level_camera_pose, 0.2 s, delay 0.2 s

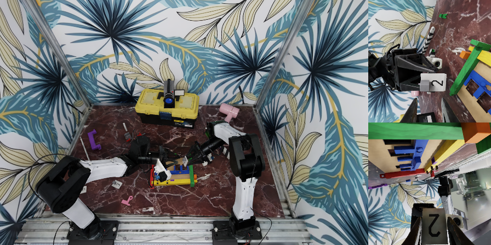R 30 774 379, -81 43 -39, 35 -18 -92, 31. L -24 752 374, 94 32 10, -28 92 -29, 30. Camera 898, 1 79 62, 100 -2 0
R508693345419543461535482408031 L494688343594532510472592471030

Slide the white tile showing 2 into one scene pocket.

R508693345419543461535483408020 L495687344595530511474593473029
